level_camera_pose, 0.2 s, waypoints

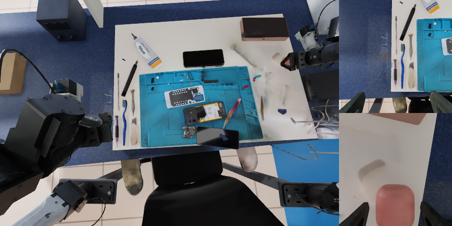R 509 591 349, -7 93 35, 98 0 21, 73. L -209 406 68, -3 88 48, 100 -1 8, 91. Camera 608, -1 98 22, 100 1 0
R627648337493593535598500521073 L448602267497588548600499508091

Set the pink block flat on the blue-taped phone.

R627649337493594534598500521072 L448602267497588548600499508092
